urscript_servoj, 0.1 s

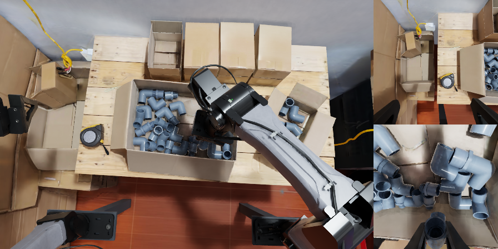R joints 39 109 93 -72 -10 50, 262 -53 103, -10 17 -98, -19 -97 -15, 26. L joints 11 76 100 -83 6 10, 280 352 301, 50 0 -86, 0 -100 0, 92. Camera 154 -2 753, 21 0 -98, 3 -100 0
servoj([0.6851, 1.8956, 1.6252, -1.2560, -0.1779, 0.8679]) # right
rq_move(183) # right
servoj([0.1981, 1.3338, 1.7439, -1.4518, 0.1063, 0.1759]) # left
rq_move(0) # left

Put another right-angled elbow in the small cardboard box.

servoj([0.6176, 1.7671, 1.6716, -1.3942, -0.1575, 0.8444]) # right
rq_move(202) # right
